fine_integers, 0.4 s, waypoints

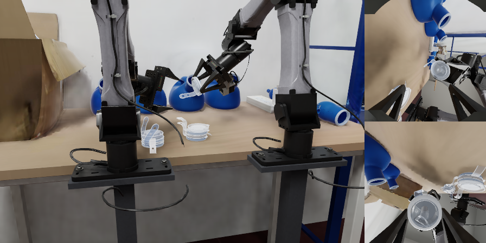R 333 -43 147, 7 77 -63, -89 -24 -39, 61. L 303 52 126, 45 -84 -31, 13 -28 95, 89. Camera -577 173 276, 95 -17 -26, -17 -98 0
33317,-4345,14655,-19437,12360,5008,6103,30292,5245,12596,18426,4492,3447,8907

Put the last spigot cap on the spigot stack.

32910,-1153,16476,-16572,12900,7076,4952,31468,5103,16082,15763,4351,3253,9000
